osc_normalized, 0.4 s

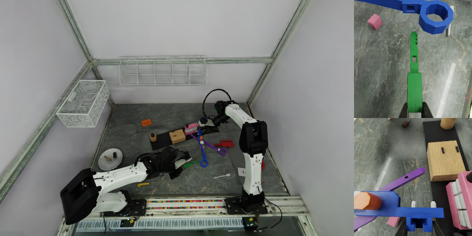R 390 -117 122, -19 69 -69, 97 26 -1, 26. L 171 18 107, 25 -63 -73, -92 -39 2, 15. Camera -114 58 871, 64 -2 -77, -2 -100 1

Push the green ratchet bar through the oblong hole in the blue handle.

[-0.001, 0.000, -0.002, 0.000, 0.000, 0.000, 0.70, 0.015, -0.046, -0.004, 0.000, 0.000, 0.000, 1.00]
